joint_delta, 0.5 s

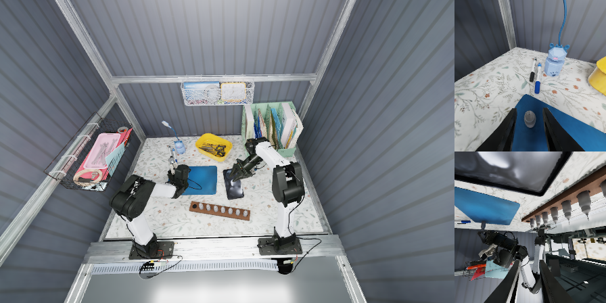R joints 15 111 93 -83 -49 76, 290 -94 164, -33 71 -63, -91 -41 2, 27. L joints -24 105 40 35 -49 -23, 419 252 77, 82 46 -35, 48 -88 -2, 41. Camera -130 -60 892, 63 -1 -77, -3 -100 -1

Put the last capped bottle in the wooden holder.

R500500500500500500501 L503571485603504503501
